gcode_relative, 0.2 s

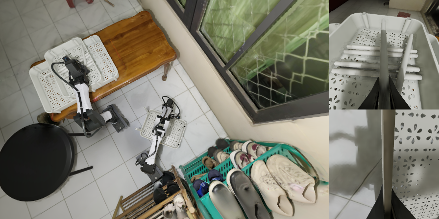R 385 5 74, -1 -20 -98, -85 -52 12, 4. L 54 594 546, -2 80 -60, 100 4 3, 16. Camera 236 -124 1402, 12 16 -98, 79 -62 0

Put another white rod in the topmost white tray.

T1 G91 G1 X1.1 Y0.0 Z-4.7 A-0.3 B0.2 C-6.1 S0.0
T2 G91 G1 X0.3 Y0.0 Z-8.2 A0.4 B-0.1 C0.1 S0.0
